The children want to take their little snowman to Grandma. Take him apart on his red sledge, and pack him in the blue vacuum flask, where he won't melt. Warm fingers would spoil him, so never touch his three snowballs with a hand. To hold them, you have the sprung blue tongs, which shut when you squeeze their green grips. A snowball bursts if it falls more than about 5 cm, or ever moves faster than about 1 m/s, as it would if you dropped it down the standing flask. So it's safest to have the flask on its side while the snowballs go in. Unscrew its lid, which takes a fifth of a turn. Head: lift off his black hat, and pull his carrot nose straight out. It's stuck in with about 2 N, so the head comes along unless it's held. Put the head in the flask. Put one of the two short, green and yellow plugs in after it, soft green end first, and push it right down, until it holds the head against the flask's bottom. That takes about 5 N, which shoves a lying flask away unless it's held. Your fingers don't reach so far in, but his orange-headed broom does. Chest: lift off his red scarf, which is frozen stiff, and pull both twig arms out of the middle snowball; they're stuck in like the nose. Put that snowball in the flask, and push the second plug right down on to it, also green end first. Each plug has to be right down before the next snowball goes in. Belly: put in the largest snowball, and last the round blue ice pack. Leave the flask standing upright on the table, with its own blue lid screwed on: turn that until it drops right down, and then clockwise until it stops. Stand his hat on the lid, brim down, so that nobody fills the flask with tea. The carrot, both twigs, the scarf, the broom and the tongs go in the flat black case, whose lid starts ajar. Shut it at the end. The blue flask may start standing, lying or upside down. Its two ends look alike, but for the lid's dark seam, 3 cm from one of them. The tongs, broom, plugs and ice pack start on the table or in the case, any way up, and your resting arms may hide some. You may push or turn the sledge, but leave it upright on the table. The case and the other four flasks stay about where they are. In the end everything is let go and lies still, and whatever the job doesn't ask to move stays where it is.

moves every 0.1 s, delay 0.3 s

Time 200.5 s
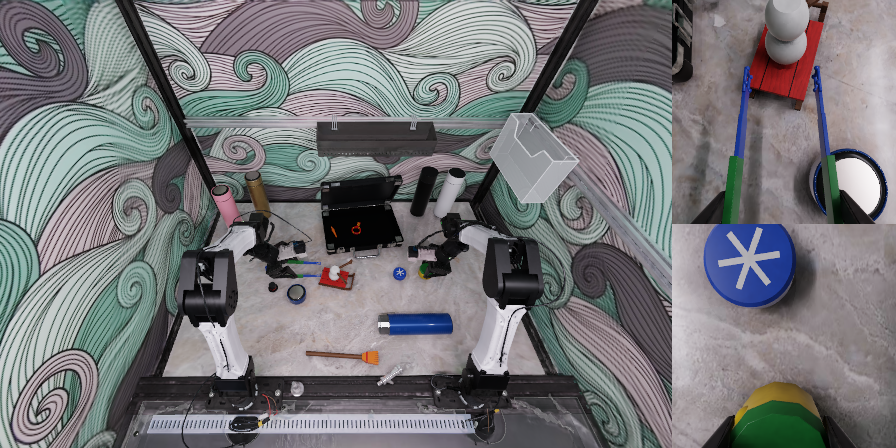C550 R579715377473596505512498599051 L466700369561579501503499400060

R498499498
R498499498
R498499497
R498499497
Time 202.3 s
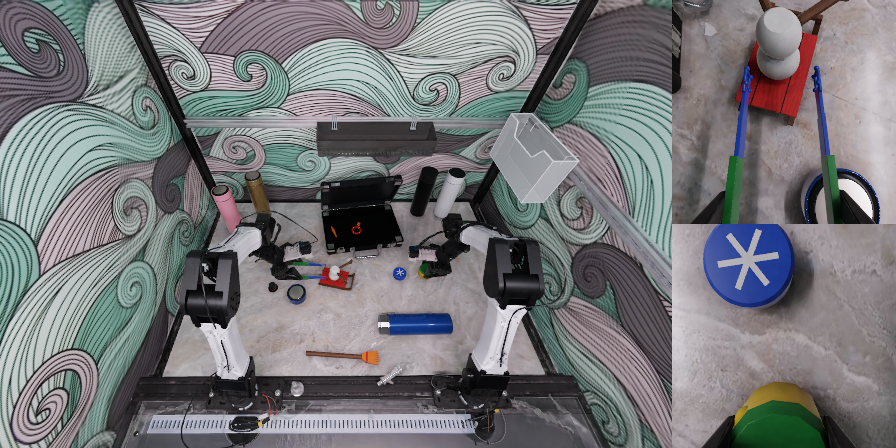C550 R579715377471596506513498599050 L471701367561580499504496400060

R498499497 L503499503
R498499497 L504499503
R498499497 L503499502
R498499497 L503499502
R498499497
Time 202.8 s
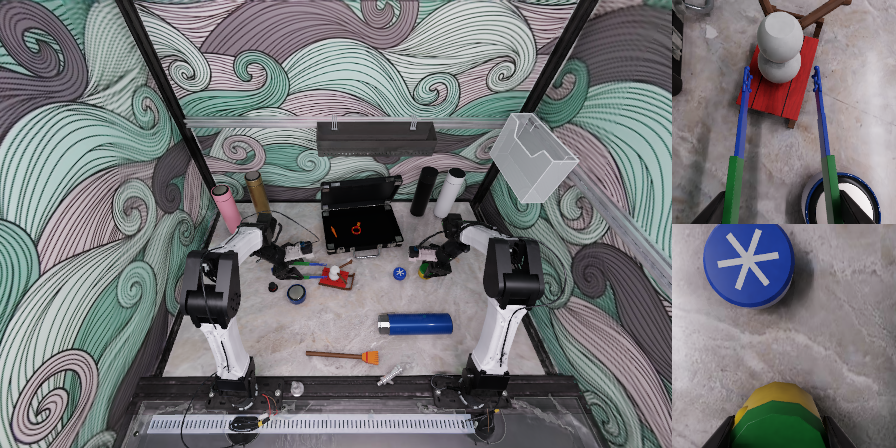C550 R579715377471596506513498599050 L472700368561580500504497400060

R498499497
R498499497
R498499497
R498499497 L503500500
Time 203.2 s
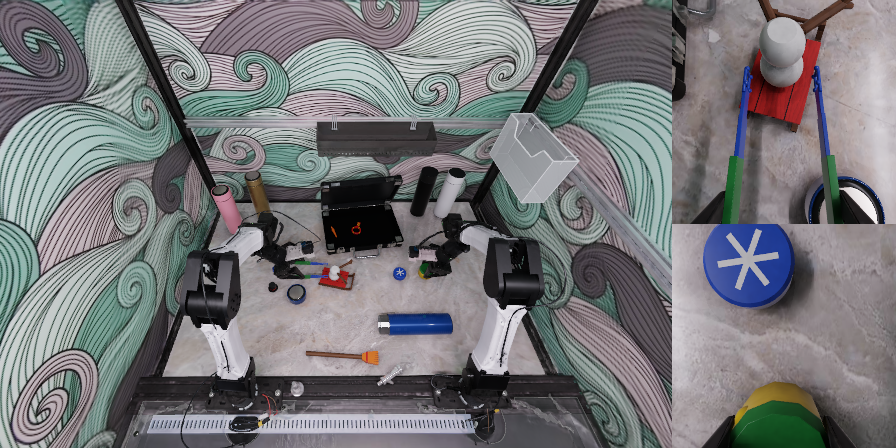C550 R579715377471596506513498599050 L472700368561580501504498400060

R498499497 L507500500
R498499497 L510500501
R498499497 L510500501
R498499497 L509500502
R498499497 L509500502
R498499497 L507500502
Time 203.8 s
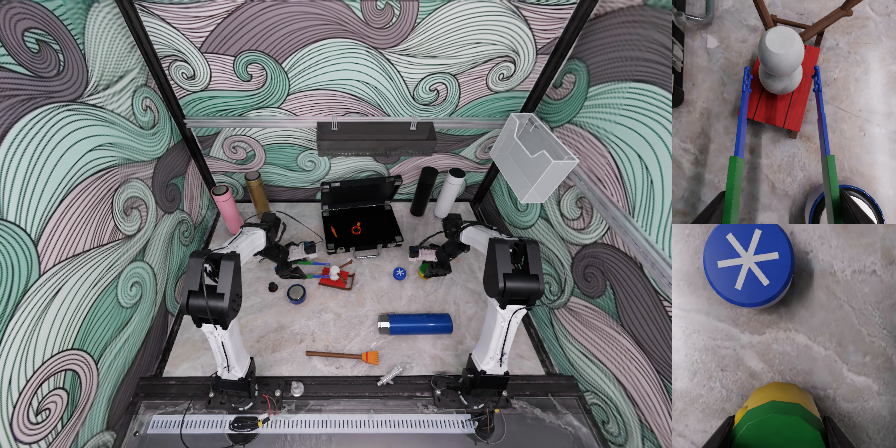C550 R579715377471596506513498599050 L475700368561580500503498400060

R498499497 L507501502
R498499497 L507501502
R498499497 L506501502
R498499497 L504501502
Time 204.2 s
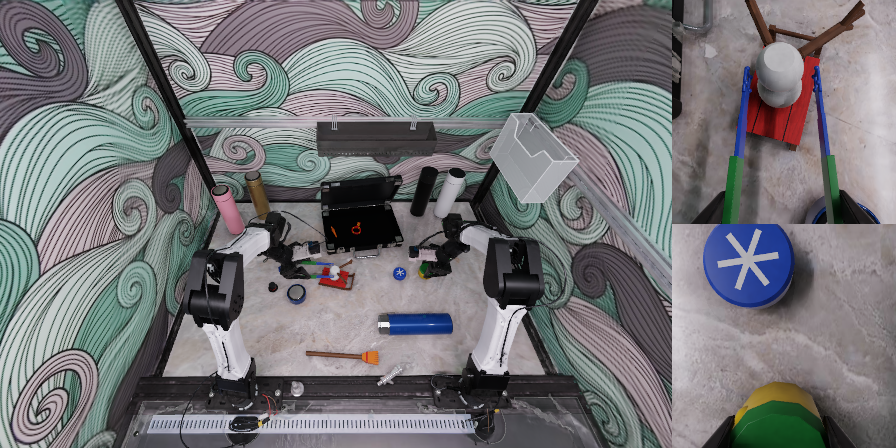C550 R579715377471596506513498599050 L478700368561580501503498400060

R498499498 L502501502
R498499497
R498499498
R498499498
